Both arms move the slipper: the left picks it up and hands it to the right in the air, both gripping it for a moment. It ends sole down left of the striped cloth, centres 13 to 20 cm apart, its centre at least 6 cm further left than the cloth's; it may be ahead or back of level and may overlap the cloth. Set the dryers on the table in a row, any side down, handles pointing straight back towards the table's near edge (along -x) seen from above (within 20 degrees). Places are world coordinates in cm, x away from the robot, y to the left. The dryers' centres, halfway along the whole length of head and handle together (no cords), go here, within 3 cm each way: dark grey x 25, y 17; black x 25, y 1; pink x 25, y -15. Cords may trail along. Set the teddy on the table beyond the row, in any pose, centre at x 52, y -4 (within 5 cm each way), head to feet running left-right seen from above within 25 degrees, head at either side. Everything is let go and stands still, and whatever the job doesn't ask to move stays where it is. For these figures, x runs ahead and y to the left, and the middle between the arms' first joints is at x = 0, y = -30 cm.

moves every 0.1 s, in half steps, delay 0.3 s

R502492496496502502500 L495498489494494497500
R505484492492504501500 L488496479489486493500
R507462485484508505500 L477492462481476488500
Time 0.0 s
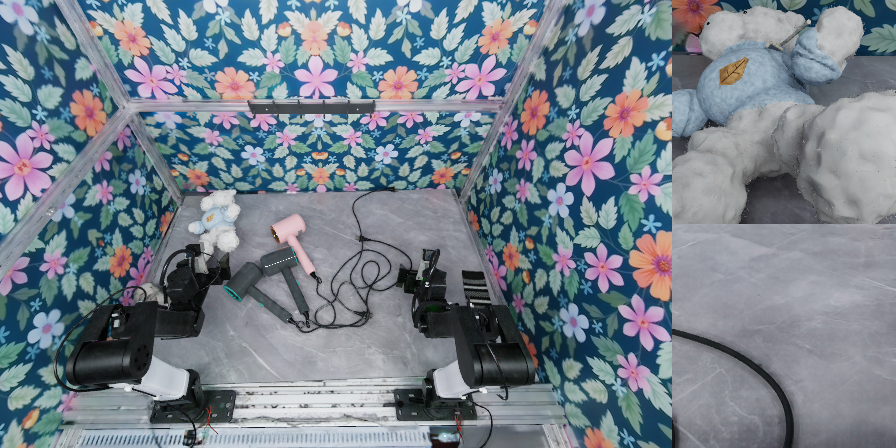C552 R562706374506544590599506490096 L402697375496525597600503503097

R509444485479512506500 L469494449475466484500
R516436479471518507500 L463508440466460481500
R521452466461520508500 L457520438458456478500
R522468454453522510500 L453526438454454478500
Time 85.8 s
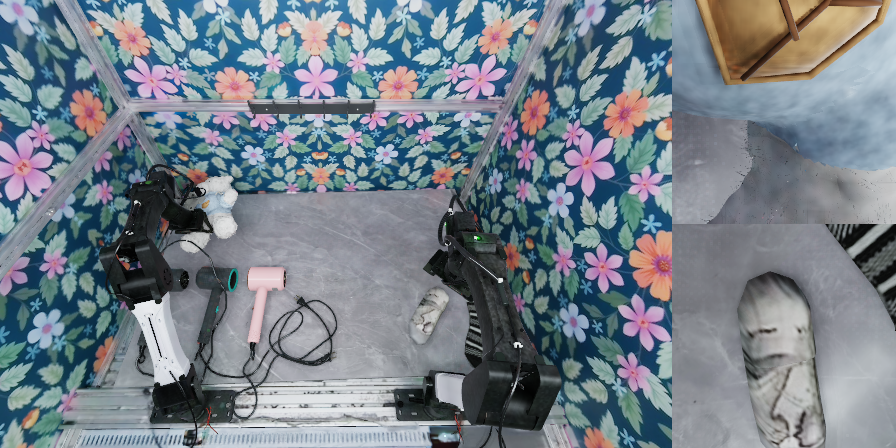C552 R575679345518597518570500429089 L390698397526594522596477487051

L502510498
L500506498
hold
L500494500
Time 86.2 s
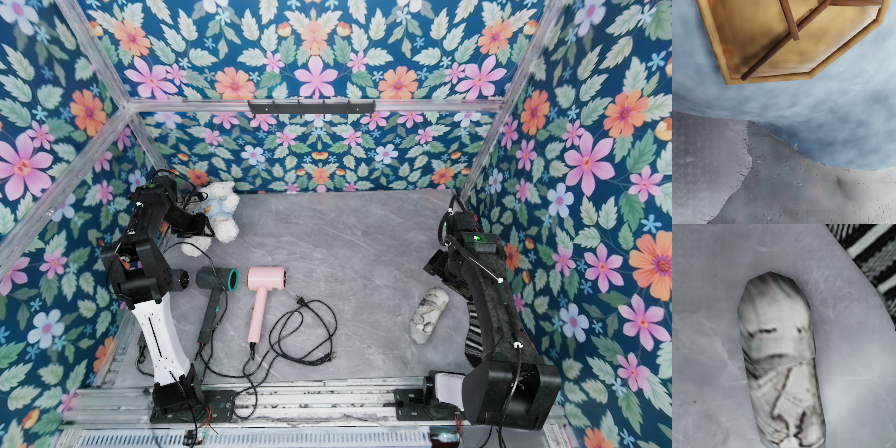C552 R575679345518597518570500429089 L391702396526594520596476487051

L500490500
L502488498
L502490498
L502490498
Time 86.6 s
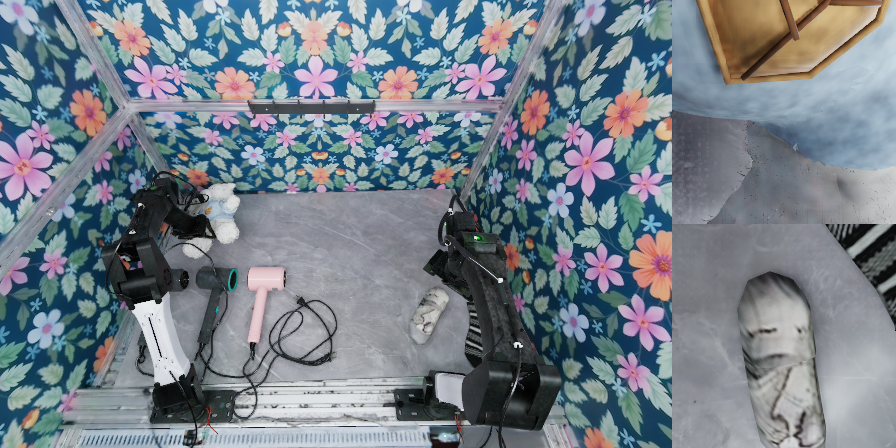C552 R575679345518597518570500429089 L391704396526594520596476487051

L502490496
L502490496
L502490496
L502488496
L502488496
L502488496
L500488496
L500486498
L500486498
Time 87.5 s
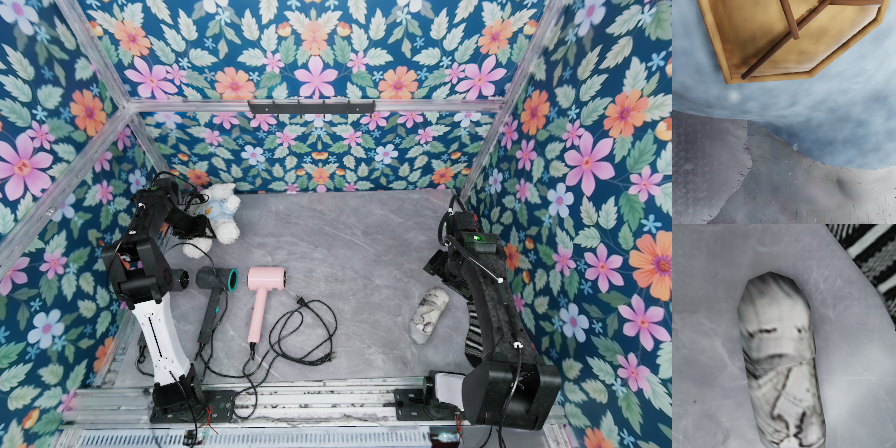C552 R575679345518597518570500429089 L391704396526594520596476488051

L500486498
L510486499502490500490
L518484500502482500490
L534482499504468500490
L546466504506458503490
L549452511512448505490
L546446522514442505490
L542452520514438505490
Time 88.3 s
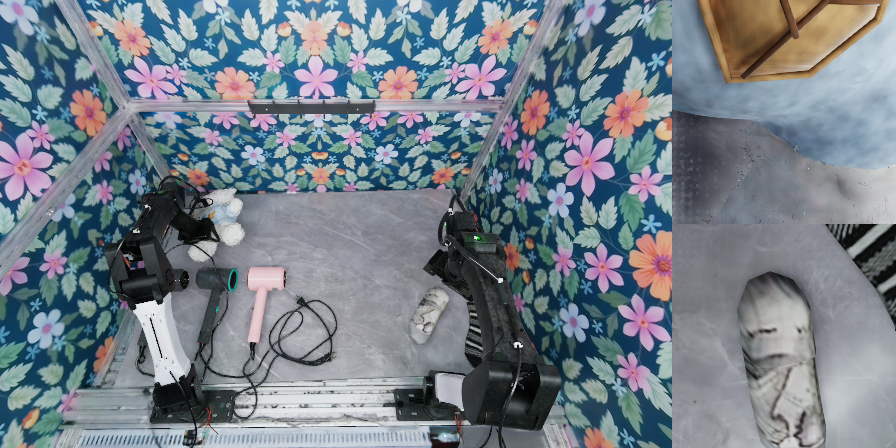C552 R575679345518597518570500429089 L395708394525595518597475497051

L536460519512436505490
L535468515510436505490
L535468515510436505490
L535468515512434505490
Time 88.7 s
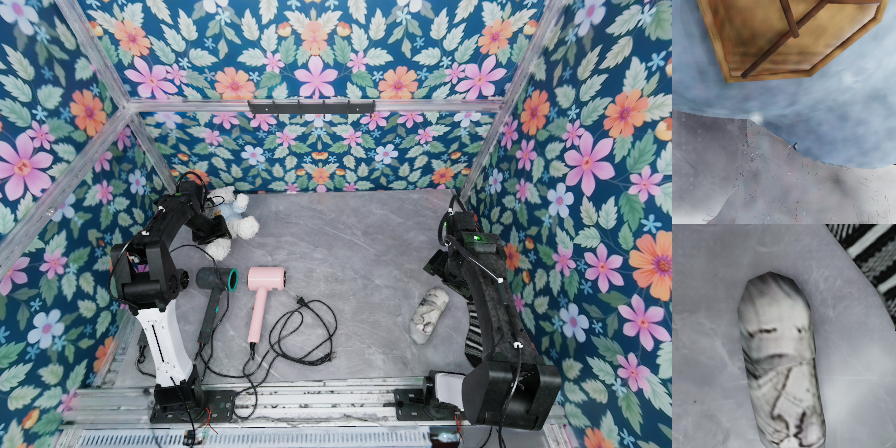C552 R575679345518597518570500429089 L405706395518596523595477519051

L533468513512434505490
L531470513512434505490
L529470513512432505490
L529474513512432505490
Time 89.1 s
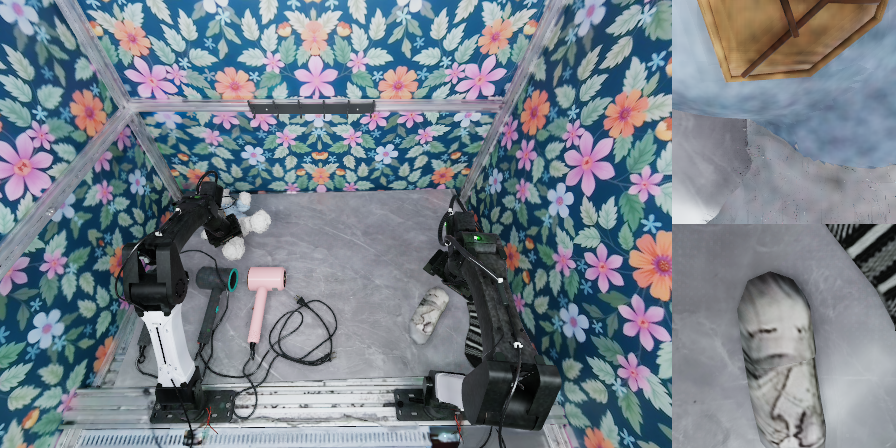C552 R575679345518597518570500429089 L415707396510596526587479544051

L527480511511432507490
L529486513511432507490
L527490516509432507490
L525498516507432509490
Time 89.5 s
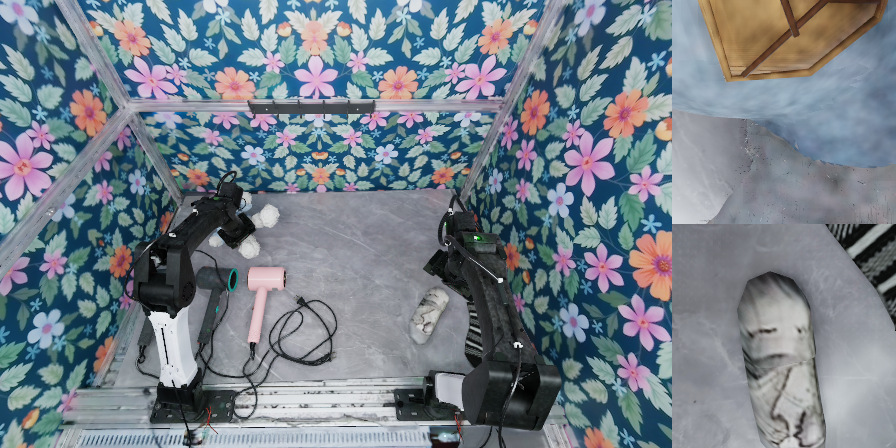C552 R575679345518597518570500429089 L423707397501596527572480566051

L519508508503432508490
L504524498501448510490
L490530495499462510490
L478530496499474510490
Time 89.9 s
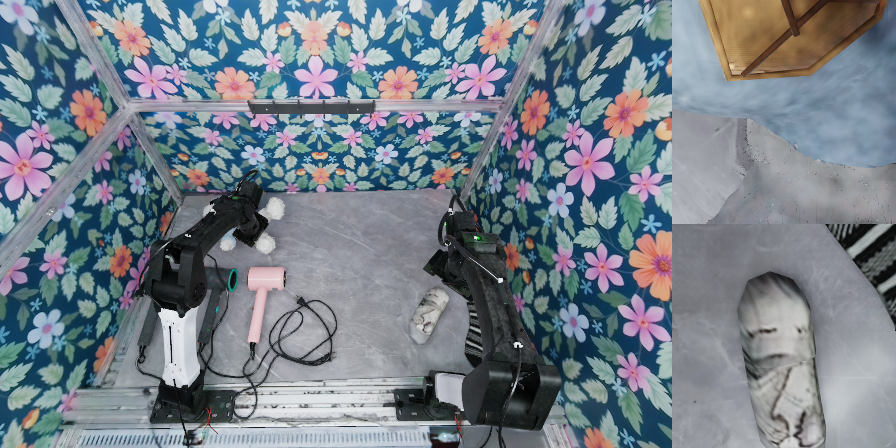C552 R575679345518597518570500429089 L433707400493595530552477583051

L478528496501482510490
L478522498501488512490
L478524496499490510490
L480524494497492508490
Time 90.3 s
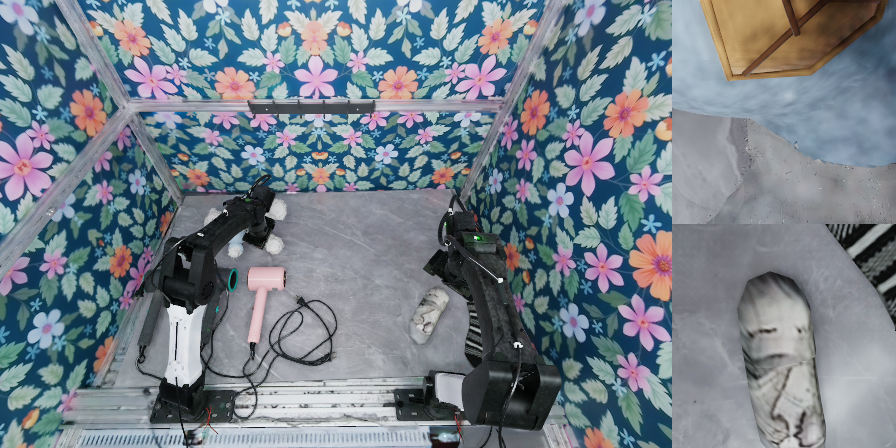C552 R575679345518597518570500429089 L436711400489595528538478590051

L481530492497494510490
L481536490495494510490
L483538488495494508490
L485536487493496505490
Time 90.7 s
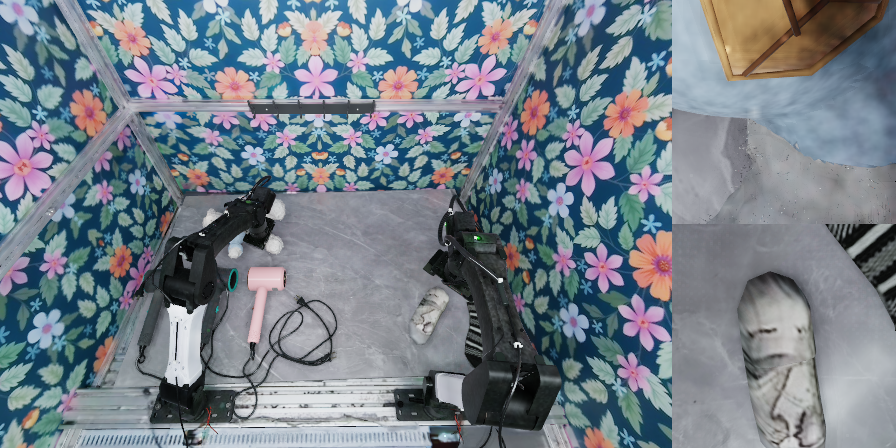C552 R575679345518597518570500429089 L435712401487594530536476590051

L487532485491496505490
L488528483490496503490
L490526481490496503526
L490526481490496503526
